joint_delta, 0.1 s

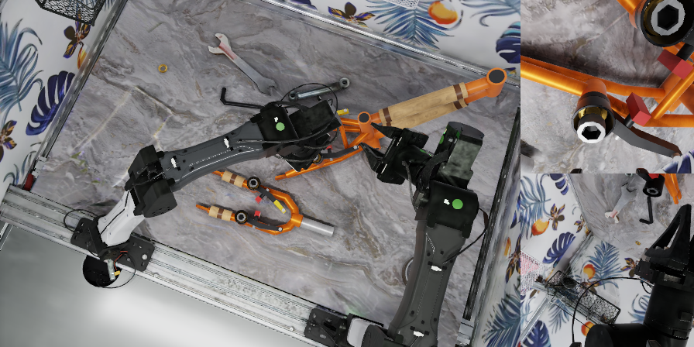R joints 3 87 96 -59 -43 101, 363 -172 325, 43 71 -56, -84 9 -53, 40. L joints -46 127 123 -62 4 -112, 355 -80 149, 23 -33 -92, 86 -37 34, 32. Camera 15 -73 1181, 23 8 -97, 35 -94 0

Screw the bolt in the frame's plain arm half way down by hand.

R500500500500500500501 L502511490509501502501
